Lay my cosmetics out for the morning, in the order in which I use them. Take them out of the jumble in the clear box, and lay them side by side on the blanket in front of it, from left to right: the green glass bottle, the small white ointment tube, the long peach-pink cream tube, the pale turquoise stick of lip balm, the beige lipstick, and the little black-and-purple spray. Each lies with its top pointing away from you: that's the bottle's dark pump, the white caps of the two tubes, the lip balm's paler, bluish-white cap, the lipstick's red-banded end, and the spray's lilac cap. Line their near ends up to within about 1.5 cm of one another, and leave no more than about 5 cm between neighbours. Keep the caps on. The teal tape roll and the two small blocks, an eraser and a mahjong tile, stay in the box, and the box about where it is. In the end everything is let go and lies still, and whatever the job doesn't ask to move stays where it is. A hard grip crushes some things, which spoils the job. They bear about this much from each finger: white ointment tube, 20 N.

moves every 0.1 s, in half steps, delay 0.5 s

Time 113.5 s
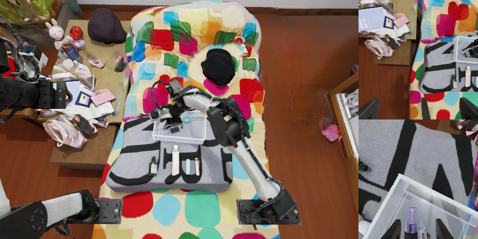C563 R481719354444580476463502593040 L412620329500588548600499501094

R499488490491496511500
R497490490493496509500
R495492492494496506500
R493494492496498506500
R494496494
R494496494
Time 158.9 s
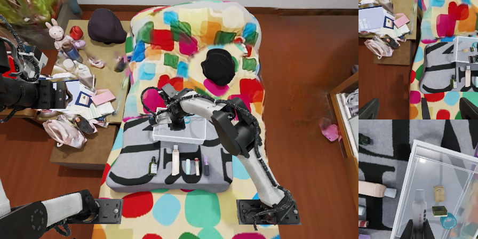C563 R492710347480598500486498599011 L412620329500588548600499501094

R479486490523566512500
R477486490523566514500
R477488490523566516500
R477488488523566516500
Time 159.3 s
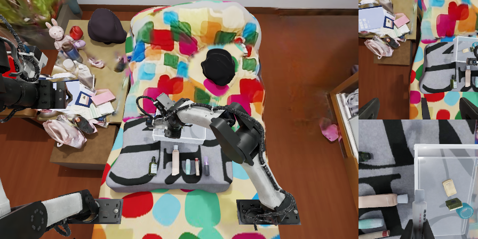C563 R491710340484598508512494599011 L412620329500588548600499501094

R477490488525568518500
R479490488526568520500
R481492487528566522500
R481492487528566524500
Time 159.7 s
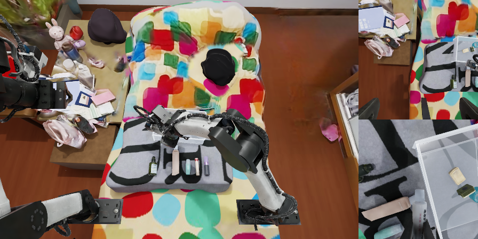C563 R490711334488598516535489593011 L412620329500588548600499501094

R479492490528566526500
R479494488528566526500
R481498487530564528500
R483504485530564528500
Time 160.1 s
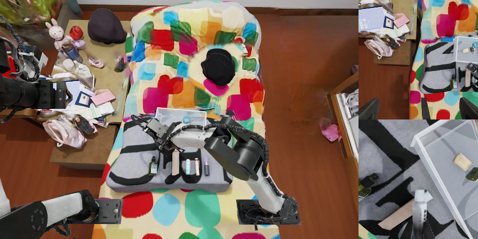C563 R488713327492596526561484578011 L412620329500588548600499501094

R489514485528562526500
R491520487528560526500
R497534488526556524500
R505548486524554520500
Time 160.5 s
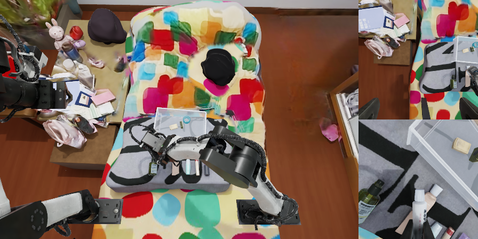C563 R487714321495593536580482558011 L412620329500588548600499501094

R511560485521548516500
R511562487521546516500
R507562489521542516500
R506564494521538516500
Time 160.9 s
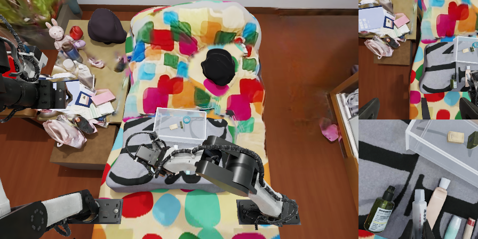C563 R483713316495589546593487535011 L412620329500588548600499501094

R502562498521530514500
R498554504519524515500
R493542511517520513500
R491534515517516513500
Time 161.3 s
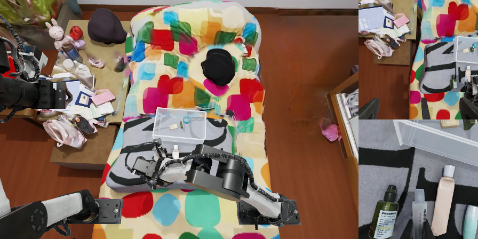C563 R483720311498586551598492516011 L412620329500588548600499501094

R491530515517512509500
R495530512515508507500
R497528510512508505500
R499526510512506505500
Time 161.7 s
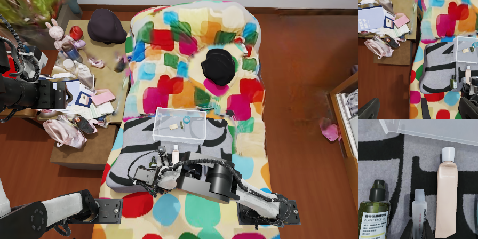C563 R485729308502584554600495505011 L412620329500588548600499501094

R499526510512506503500
R499526510512506503500
R501524510512506503500
R503522508512506503500
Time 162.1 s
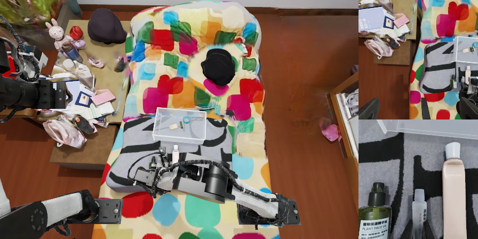C563 R483731309501583556600498501010 L412620329500588548600499501094

R501520508512504503500
R503520508512504501500
R505520510512504501500
R505518510512504501500
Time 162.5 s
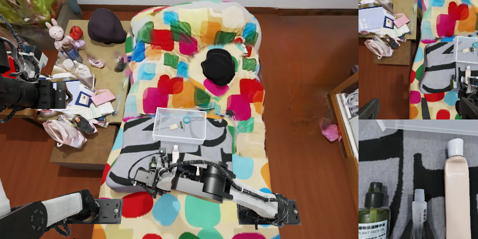C563 R483734309501583556600499500010 L412620329500588548600499501094

R505516510512504501500
R505516510512504499500
R507516510512504499500
R507516510512506499500
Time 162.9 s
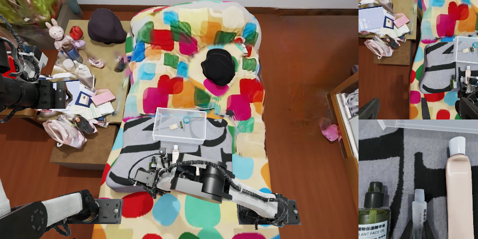C563 R483734309500583556600499500010 L412620329500588548600499501094

R505516510512506501500
R505516510512504501500
R505516510512504501500
R507516508512504499500
R507518508512504499500
R507518508512504499500
R507516508512504499500
R505516510512504499500
R505516510512504501500
R505516510512504501500
R507516510512504501500
R507516510512504499500
R509516509512504499500
R509516507510504499500
R507516510510504499500
R507516508510504499500
R507516508512504499500
R505516510512504501500
R507516510512504501500
R507516510512504499500
R509518509510504499500
R509520509510504499500
R507518510510504499500
R507518510510504499500
R507518510510504499500
R507518510512504499500
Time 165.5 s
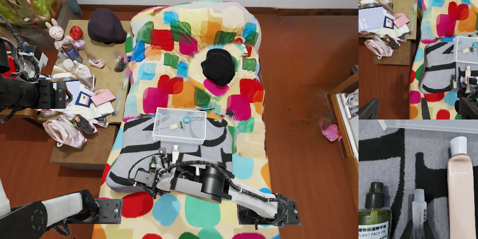C563 R483734309500583556600500500010 L412620329500588548600499501094

R507518510512504501500
R507514508510504501500
R504510506508504501500
R506510506508504499500
R506510504508504499500
R506510506508504499500
R504510506508504499500
R504510506508504501500
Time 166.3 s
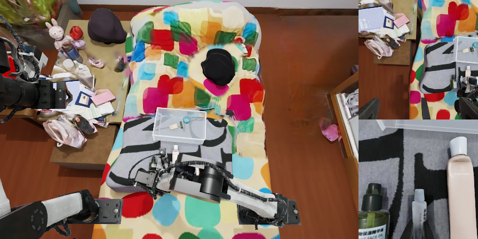C563 R483735309500582558600500500010 L412620329500588548600499501094

R504510506508504501500
R504510504506504502500
R506510504506504500500
R506510504506504500500
R504510504506504500500
R504510504508504499500
R504510504508504499500
R506510504506504500500
R506510504506502500500
R506510504506502500500
R506510504506502500500
R506510504506502500500
R508510503506502500500
R508510503506502500500
R510510501
R510512499
R510512499
R512512499
R512512499502502498511
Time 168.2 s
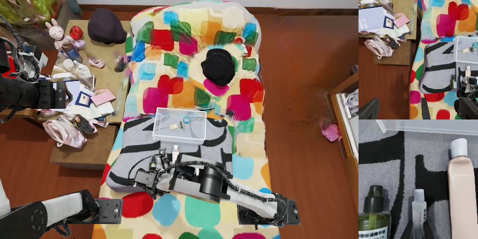C563 R482735310500581559600500499010 L412620329500588548600499501094

R512512497502502498511
R512512497502502498508
R510508499
R508506499
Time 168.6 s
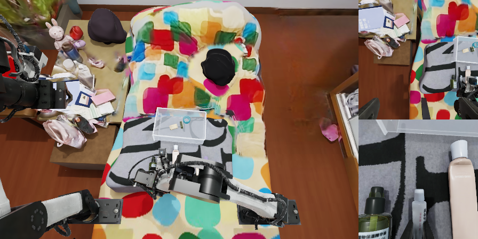C563 R482735310500580560600501499010 L412620329500588548600499501094

R508506499
R510506499502502498507
R510506499502502498507
R510506499
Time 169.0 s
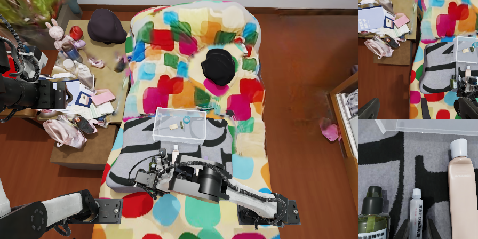C563 R482736310500580560600500499021 L412620329500588548600499501094

R508506499
R508506499
R508506499
R506492500
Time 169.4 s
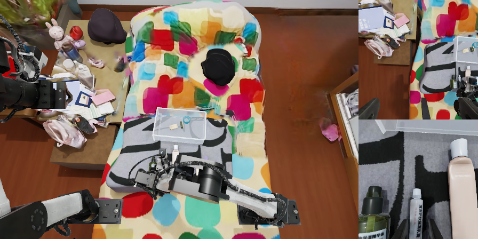C563 R482736310500580560600500499026 L412620329500588548600499501094

R506478500
R506444498
R506410496
R501372492
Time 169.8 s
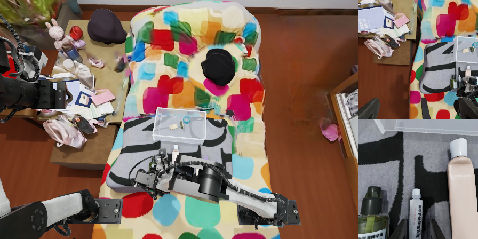C563 R483736310500580560600500499027 L412620329500588548600499501094

R493346490
R497358490
R513384487
R523422488499502492500
R525444490497502490500
R520458495500502494500
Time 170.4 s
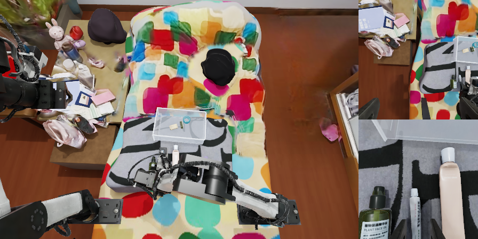C563 R483727309500580560600501499027 L412620329500588548600499501094

R512462497
R504462500
R502462500
R502462500
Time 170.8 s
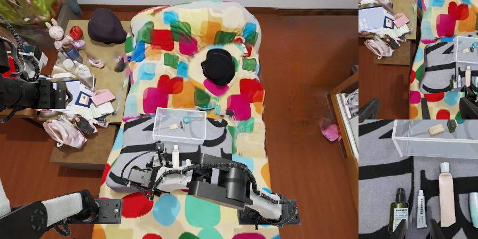C563 R481713308499580561600502499027 L412620329500588548600499501094

R500462500
R500462500
R500462500
R500462500
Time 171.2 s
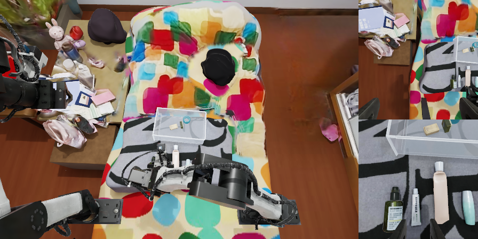C563 R483712307502580560600499498027 L412620329500588548600499501094

R500462500
R500466502
R502478502
R504494500
R508504499
R506504500
R504504500
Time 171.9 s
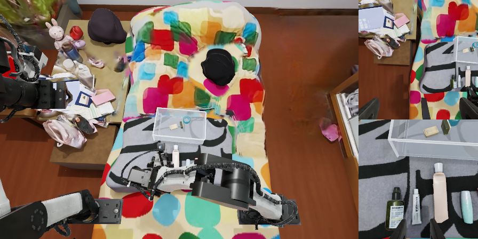C563 R483709307501580560600500498027 L412620329500588548600499501094

R504504500
R504504500
R504504500
R504504500
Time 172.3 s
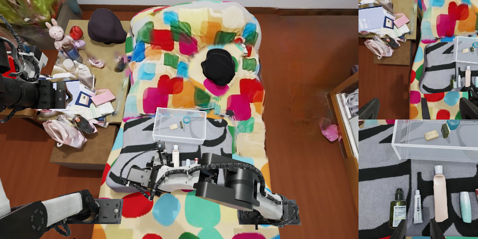C563 R483707308500579561600501498027 L412620329500588548600499501094

R504504500
R504504500
R504504500
R504504500
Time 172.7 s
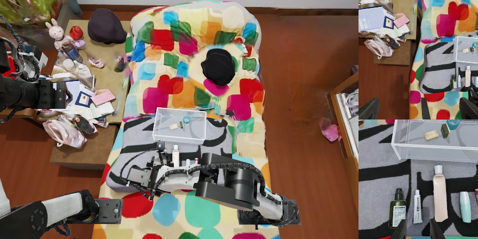C563 R483707308500579561600501498027 L412620329500588548600499501094

R504504500
R504504500
R502504500
hold
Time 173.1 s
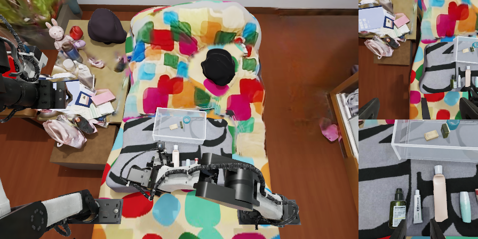C563 R483707308500579561600501498027 L412620329500588548600499501094

hold
hold
hold
hold
